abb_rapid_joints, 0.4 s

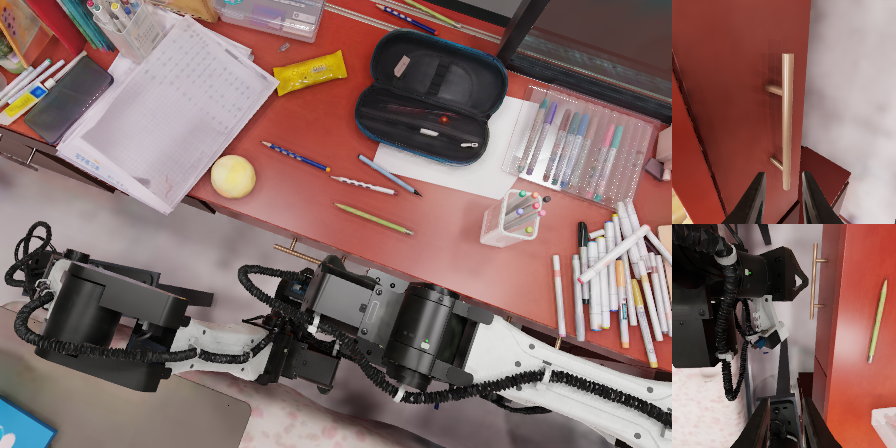R joints 80 70 65 -74 0 -1, 38 -109 328, 3 18 -98, 99 -16 1, 24. L joints -97 123 58 -23 -44 3, 78 -12 112, 69 -11 -72, -71 12 -70, 27. Camera 28 -74 1027, 17 3 -99, 20 -98 0
T_ROB_R: MoveAbsJ [80.3,70.0,64.6,-74.0,0.2,-0.7], vmax, fine, tool0;
T_ROB_R: g_MoveTo 23.6;
T_ROB_L: MoveAbsJ [-96.5,123.1,58.3,-23.2,-44.2,3.5], vmax, fine, tool0;
T_ROB_L: g_MoveTo 26.8;

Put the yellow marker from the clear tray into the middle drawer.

Stop;
